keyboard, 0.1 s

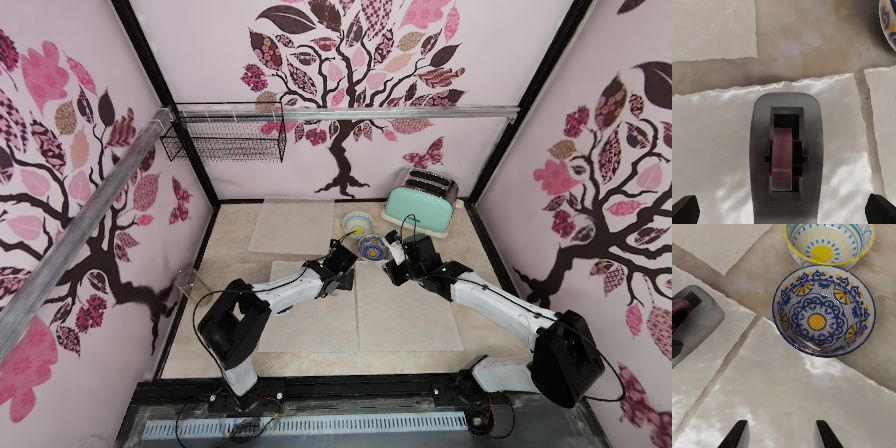R 175 735 456, -37 72 59, 85 1 53, 37. L -9 802 458, 4 82 57, 99 4 -12, 93. Camera 880, 0 76 65, 100 -1 0

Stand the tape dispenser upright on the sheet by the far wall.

R> x1 L> d1 f10 w3
